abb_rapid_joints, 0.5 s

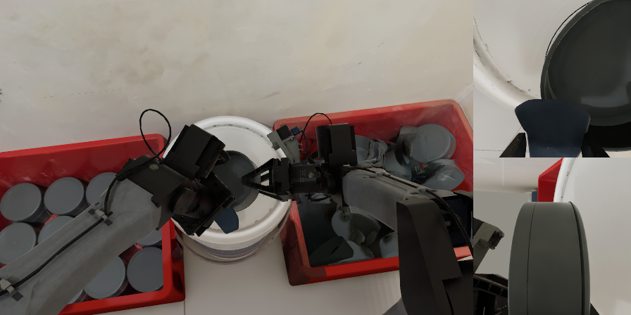R joints 7 103 47 -4 -68 23, 313 -35 85, 7 94 -33, 12 -34 -93, 43. L joints -32 88 60 -45 12 -74, 255 31 93, 13 -32 -94, 63 -71 33, 45. Camera 60 -4 718, 44 0 -90, -1 -100 0
T_ROB_R: MoveAbsJ [7.0,103.1,47.0,-4.5,-67.6,23.1], vmax, fine, tool0;
T_ROB_R: g_MoveTo 43.4;
T_ROB_L: MoveAbsJ [-32.1,87.6,59.7,-45.4,11.6,-74.2], vmax, fine, tool0;
T_ROB_L: g_MoveTo 45.3;

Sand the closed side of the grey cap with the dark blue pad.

T_ROB_R: MoveAbsJ [7.6,102.7,46.8,-5.0,-67.9,25.8], vmax, fine, tool0;
T_ROB_R: g_MoveTo 0.0;
T_ROB_L: MoveAbsJ [-37.7,90.6,72.0,-55.3,5.1,-101.7], vmax, fine, tool0;
T_ROB_L: g_MoveTo 4.1;
